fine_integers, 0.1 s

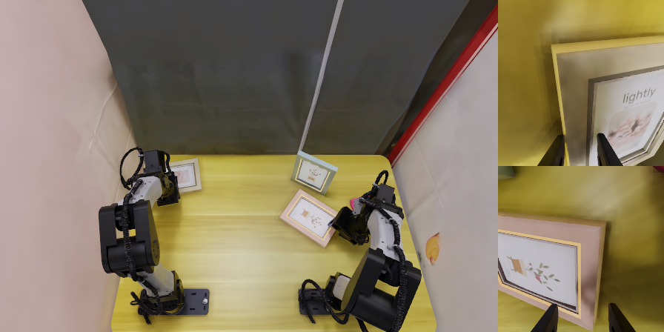R 204 -259 46, 21 31 -93, -54 -75 -38, 43. L 346 272 23, 36 -2 -93, 92 18 35, 28. Camera -108 13 966, 51 0 -86, 0 -100 0
20429,-25870,4589,-26323,8482,-1535,4278,34600,27248,2306,18148,21721,3102,2771

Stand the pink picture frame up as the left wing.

20434,-25873,4590,-26329,8465,-1532,4379,34896,27329,4411,18087,21642,3211,8
